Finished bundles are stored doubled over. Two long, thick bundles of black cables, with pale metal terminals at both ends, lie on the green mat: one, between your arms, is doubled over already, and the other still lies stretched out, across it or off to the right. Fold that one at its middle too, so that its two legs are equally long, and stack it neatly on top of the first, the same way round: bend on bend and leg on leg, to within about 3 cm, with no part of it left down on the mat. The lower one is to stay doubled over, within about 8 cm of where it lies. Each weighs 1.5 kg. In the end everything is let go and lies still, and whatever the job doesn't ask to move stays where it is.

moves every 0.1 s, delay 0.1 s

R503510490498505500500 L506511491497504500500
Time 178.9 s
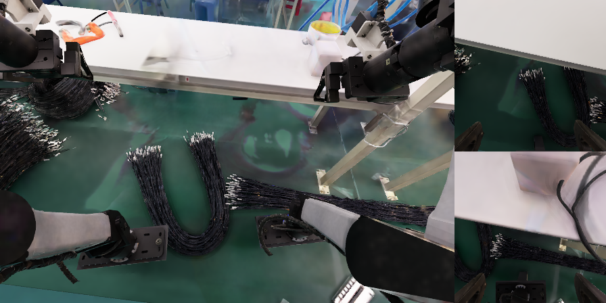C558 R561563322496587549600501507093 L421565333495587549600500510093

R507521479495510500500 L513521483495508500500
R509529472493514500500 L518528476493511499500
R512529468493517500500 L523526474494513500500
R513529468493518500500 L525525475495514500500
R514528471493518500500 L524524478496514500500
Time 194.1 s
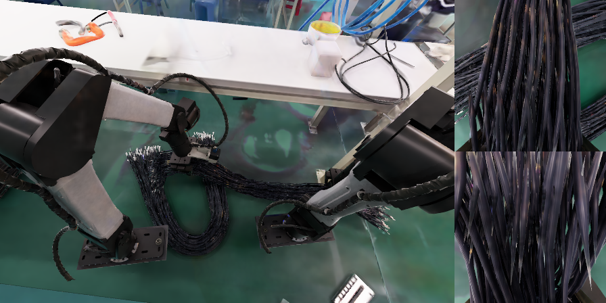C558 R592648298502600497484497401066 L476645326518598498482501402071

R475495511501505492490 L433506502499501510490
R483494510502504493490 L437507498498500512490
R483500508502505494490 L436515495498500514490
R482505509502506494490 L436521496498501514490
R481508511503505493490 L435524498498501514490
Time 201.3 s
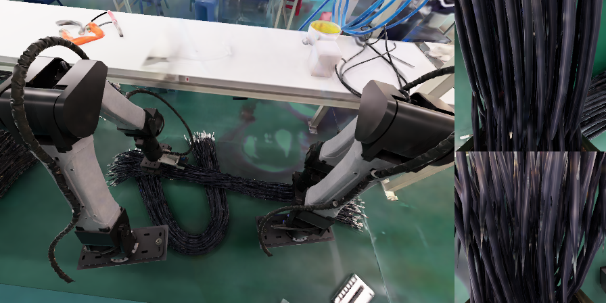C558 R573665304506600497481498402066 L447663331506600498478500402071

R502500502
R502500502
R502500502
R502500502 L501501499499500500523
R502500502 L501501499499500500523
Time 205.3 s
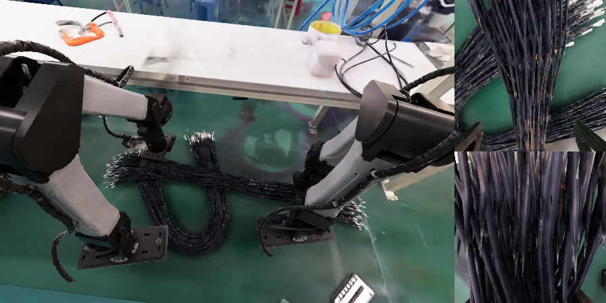C558 R574665304508600497480499402066 L452645330498600499521501598093

hold
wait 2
L503513498500499499500
L505526497501497499500
L505538497501496499500
L503541497501496499500
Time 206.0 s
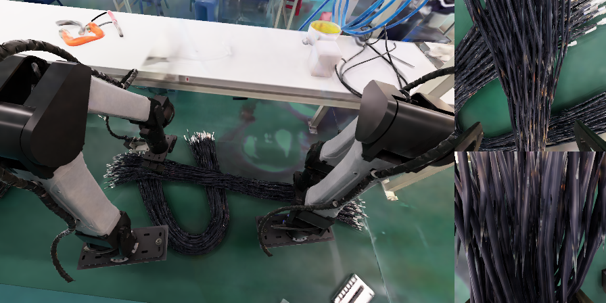C558 R574665304508600497480499402066 L453651329497600497521503598093

L502529502503497499500
L502523505504497499500
L502519505504498499500
L502521503503498499500
L501518499
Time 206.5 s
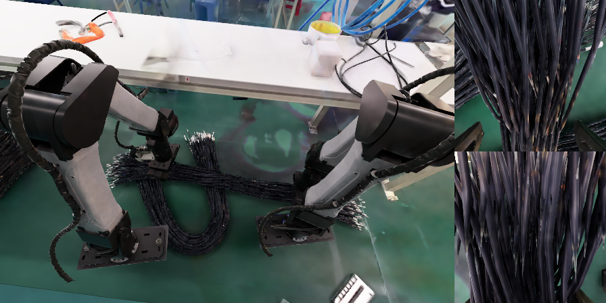C558 R574665304508600497480499402066 L454661330497600498520503598093

L500515499
L500512500
L500512499
L500512498
L500512496
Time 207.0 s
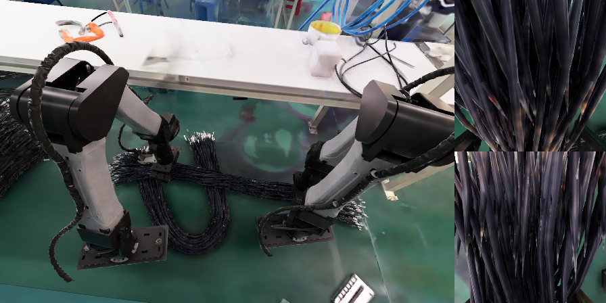C558 R574665304508600497480499402066 L454665330497600499519501598093

L500512496
L499509496500498499460
L499506496500498499460
L499504496500498499460
L500504496500498499460
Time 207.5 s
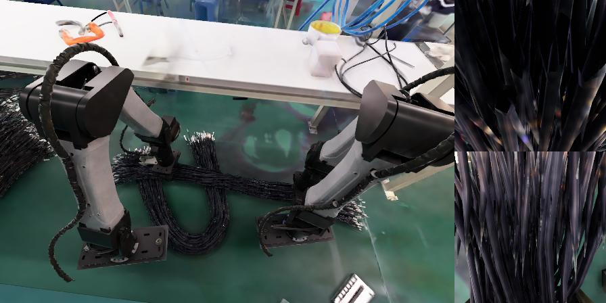C558 R574665304508600498480499402066 L454667330497600499519502598066

L500503497500499499460
L500503496500499499460
L500503496
L500503497
L500502496
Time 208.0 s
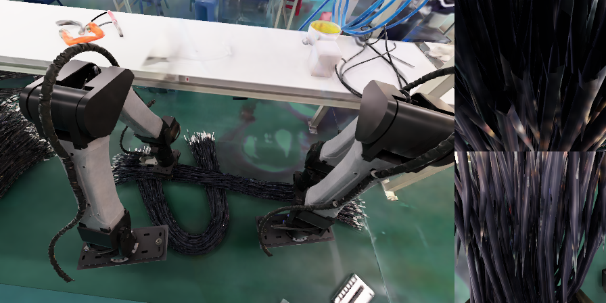C558 R574665304508600498480499402066 L454667330497600500519501598066

L500502496
L501502496
L501502496
L501502496
L500502496
R498482499 L499485495
R496464499 L498468493
R490448499499498500490 L493450491499500500490
R483443496496498501490 L489436491499501501490
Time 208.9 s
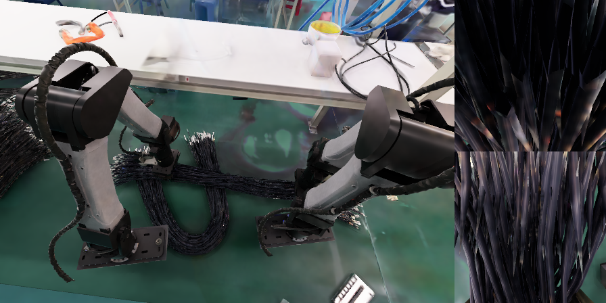C558 R574656307509599504481505402066 L454663329498600499519501598066

R466451488493498503490 L471438495500503502490
R454458483491499505490 L453446497499505503490
R450468481490500505490 L444457500499506504490
R455475482490502504490 L446462503501507505490
R462478485491503501490 L454464509503509505490
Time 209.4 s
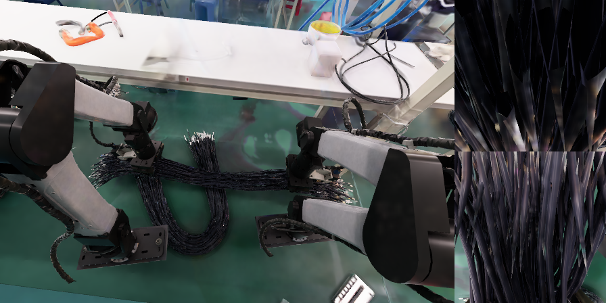C558 R557641308504600505490505401066 L440649326501600495517505598066

R459472487493501500490 L462457511506513506490
R454465490496498499490 L467450512507516506490
R458460492498492497490 L480445509509521507490
R465461491499488496490 L492444505509526507490
R478467489499485493490 L504451500509529506490
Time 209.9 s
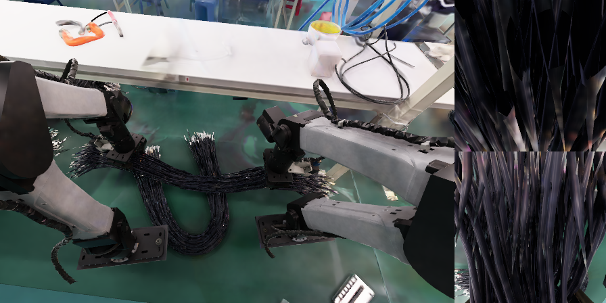C558 R537630307502600504502504400066 L430638326497600499531502595066

R485472488499482491490 L512456497508530505490
R491476490500480490490 L519462496507531504490
R492477493502478489490 L523467494507530504490
R494479495504477489490 L527471492507530503490
R494480497505475489490 L530473491507529502490
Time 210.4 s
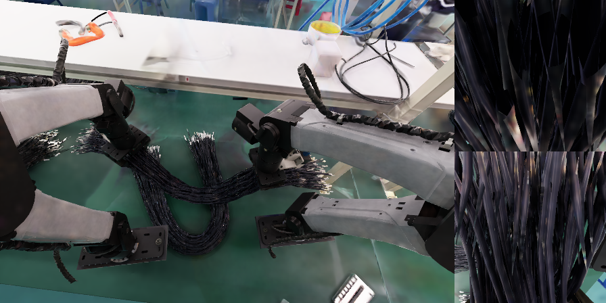C558 R531622303510599507527504404066 L438628323494600506562499578066

R494482498505474490490 L531475491508528501490
R493482500506473491490 L532476493509528501490
R491483501507473492490 L532477493509528500490
R490483502507472494490 L532477494509528499490
R488483502508472495490 L532478494508527497490
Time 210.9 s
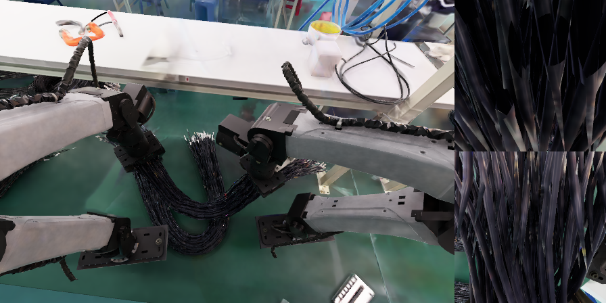C558 R528619299515598513556503417066 L450624316495599510585499552066

R488482503509471496490 L533478494508527496490
R487481503509471498490 L535479494508527495490
R487481504509471499490 L537479494509528495490
R487482504509472499490 L537480494509526494490
R487483505510474499490 L535481496508523493490
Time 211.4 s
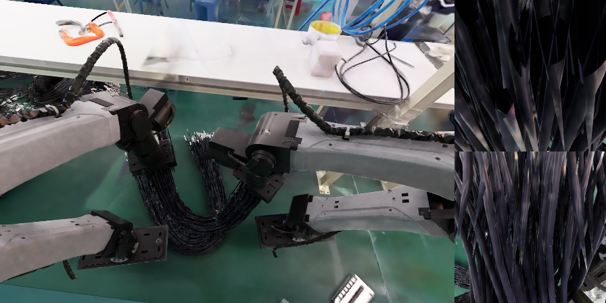C558 R525617296511597520579504439066 L460622309498599511598499522066

R487484506509477500490 L531482499508520492490
R489486509509484500490 L523482504508513492490
R490487509508486501490 L522482506508512492490
R490487509508487501490 L522482506509511492490
R490487509508487501490 L523482506509511492490
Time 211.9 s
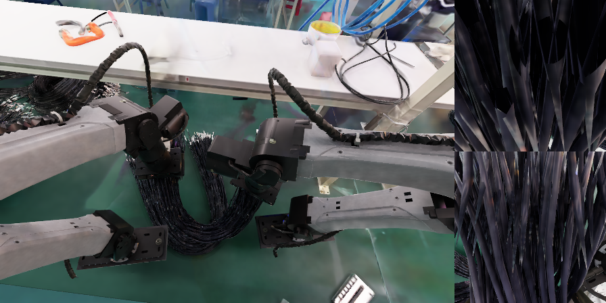C558 R523616294508597524589504454066 L465622305501600509600499506066

R490488509508488501490 L523482507509511491490
R490488509508489501490 L522482508509510491490
R490488509508489502490 L522482508509509491490
R489489508508489502490 L523481508509510491490
R490489509508490502490 L521481509509508491490
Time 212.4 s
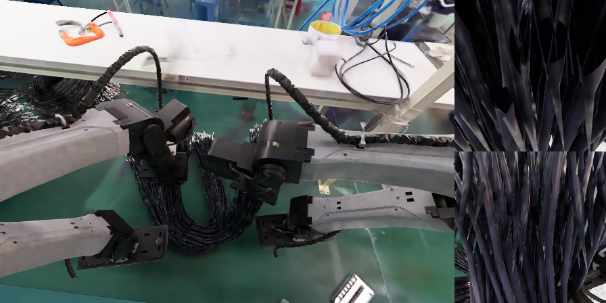C558 R522616294506597525593504462066 L468622302502600509600499497066

R490490510508492502490 L518481511509506491490
R491490511507494502490 L517481512509505491490
R491490511507495502490 L516481513509504491490
R491490510507495502490 L516481513509504491490
R491490510507495502490 L516481513509504491490
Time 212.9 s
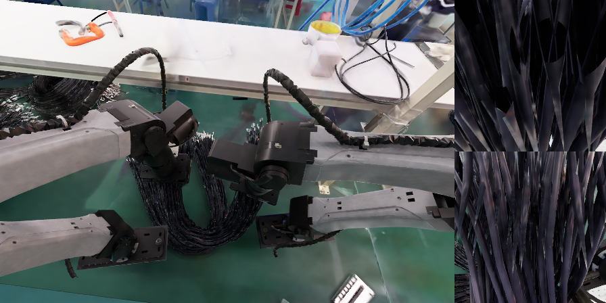C558 R522615294505597525594504466066 L469622302502600508600498494066

R492491510507496502490 L515482513509503491490
R492491508506497502490 L514484513508502492490
R493493506504499503490 L512488512506501494490
R494496503502500503490 L510493509504500495490
R496499501 L507497506502500497490
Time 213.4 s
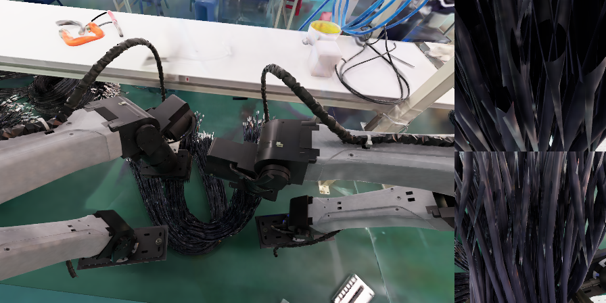C558 R521613296504595531595506470066 L472617304509599515599492491066

R497499500 L504499503
R497500499 L502500502
R497500499 L502500501
R497500500
R497500500
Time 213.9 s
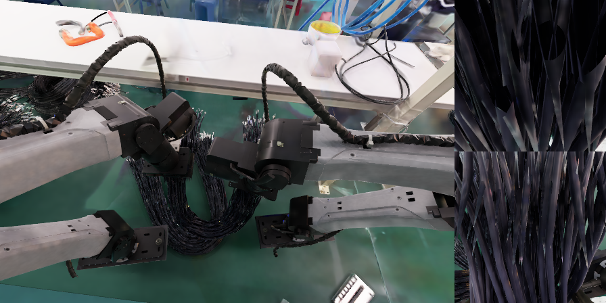C558 R521613296504595532595506470066 L473617305510598516599491491066

R497500499
R498500499
hold
hold
hold
R497507487499502500490 L498508491499502500490
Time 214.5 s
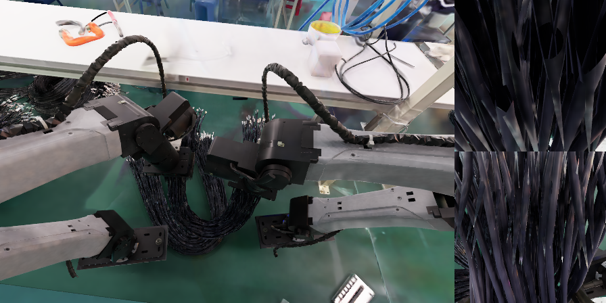C558 R520613296503595532595507470066 L473617305511598516599491491066

R496514475499504500490 L497515483499505500490
R497524474500505500490 L496525480499506500490
R503534481500508498490 L495533481499505501490
R508539494500509497490 L496536489
R510538502501507496490 L497535497
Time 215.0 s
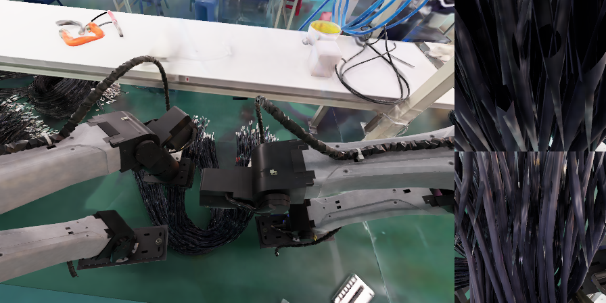C558 R516620287499595530595511469066 L473624300512598515598491485066

R510534514502503496490 L496533505500498500490
R508533523502500496490 L493533510499496501490
R502533531502495497490 L485536507497492503490
R495533533502489498490 L480537502496490503490
R486532533502482499490 L473537496495488503490
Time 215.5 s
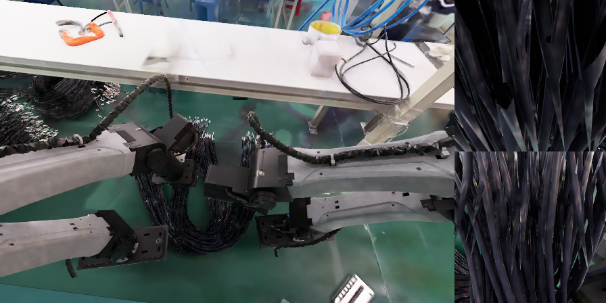C558 R520629295503595530594508466066 L474632307514597520599488491066

R480532533501478499490 L466537493494486504490
R474532531500476500490 L460539487493484505490
R471533530499474500490 L456540483493484505490
R468534525498473501490 L454539478493485505490
R466534521497473502490 L452539476493486505490
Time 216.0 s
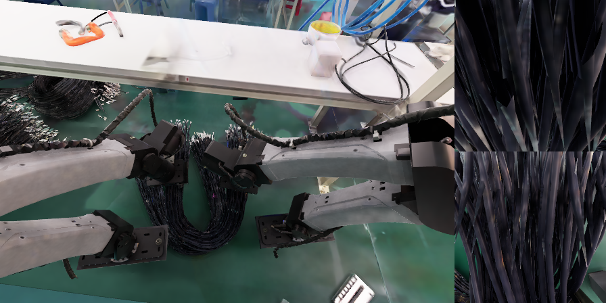C558 R513639310500595532599504488066 L464642310510597523599487511066

R465533516496473502490 L454537472493487505490
R463531514495475502490 L456536470494490505490
R465528510495477503490 L461534469495493505490
R471526505495479503490 L465532468495495505490
R480521500495484503490 L474527470494498505490
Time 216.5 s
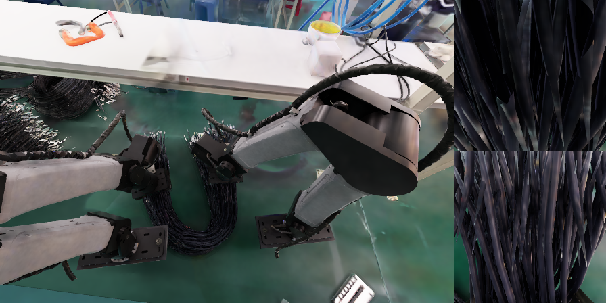C558 R502649319493595531599502514066 L450652306506597523595488529066

R488522496495488502490 L480527472493500505490
R494523494494491501490 L484527474493501505490
R497524493494494501490 L484528473493501505490
R499521491494495501490 L484525471492501505490
R500519490494496501490 L486523470492501505490
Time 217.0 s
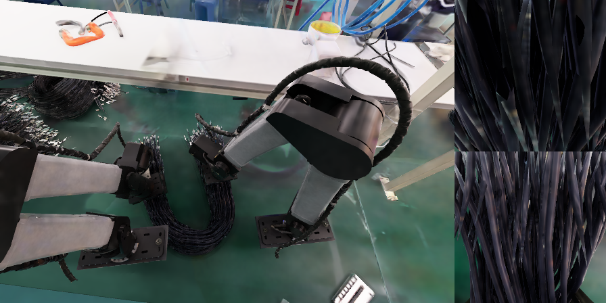C558 R499655321490595530597503522066 L446657307505597524594488531066

R501518489494496501490 L488521470492502505490
R503519488494497501490 L489521470492502505490
R504520488493498500490 L489522469491501505490
R506521487493498500490 L489522468491501505490
R506519487493498500490 L489519468491501505490
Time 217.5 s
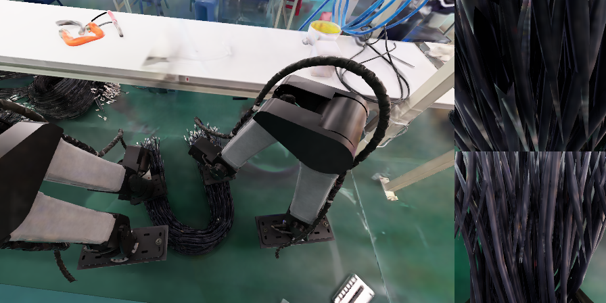C558 R498658322489595531597503524066 L446661308505597525595487530066

R507515486493498500490 L489515467491500505490
R507513485493498500490 L488513466490500505490
R507513485493498500490 L488512465490500505490
R507513485493498500490 L489512465490500505490
R507513485493498500490 L489512465490500505490
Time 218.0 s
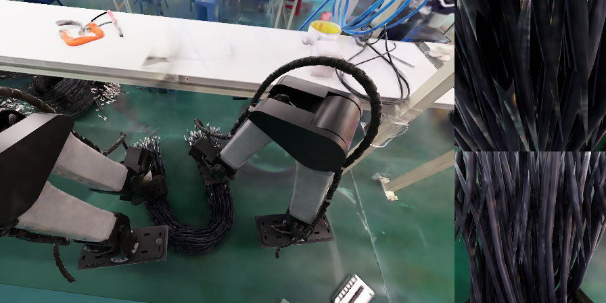C558 R497659323489594531597503524066 L446662308506596526595486529066

R507512486493498500490 L489512466489500505490
R507510486493498499490 L491510468489500504490
R507509486494498498490 L492510469489500504490
R507507487495498497490 L494509470489500503490
R507506488495498497490 L496508474489500502490
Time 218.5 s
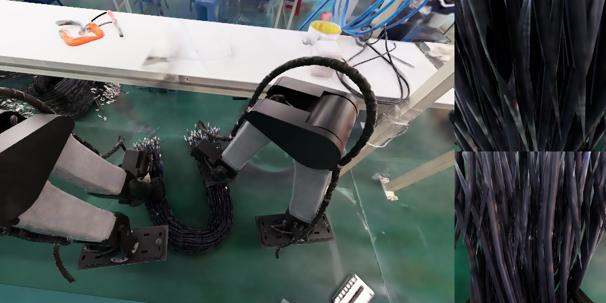C558 R498660322487595530597506524066 L444663307503596527595489529066

R507505489495499497490 L497507475490499501490
R507504491496499497490 L498507476490499500490
R506503492497499497490 L499507475490499500490
R505503493497499497490 L501506478490500499490
R505502495 L502505480491500499490
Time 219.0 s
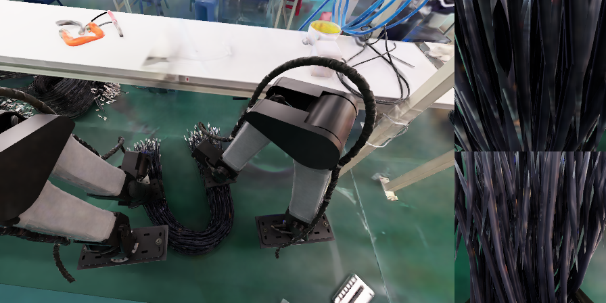C558 R498661320487596526597506525066 L443664305500597526595492530066

R503501497 L502505482492500499490
R503500499 L504504484493500498490
R502500500 L505503488495500497490
L506501493496500496490
R501499502 L506501493496500496490
